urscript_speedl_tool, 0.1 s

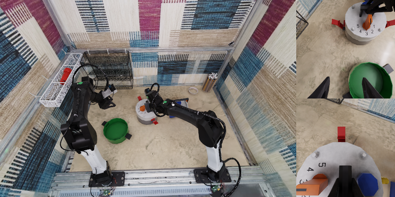R -5 742 547, -33 71 62, 88 0 47, 18. L -241 661 505, 53 79 31, 49 0 -87, 54. Camera 882, -1 78 63, 100 1 0

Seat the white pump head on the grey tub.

speedl(in_tool([0.003, 0.001, 0.013, -0.03, 0.04, 0.05]), a=5) # right
rq_move(244) # right
speedl(in_tool([0.000, 0.000, 0.000, 0.00, 0.00, 0.00]), a=5) # left
rq_move(106) # left
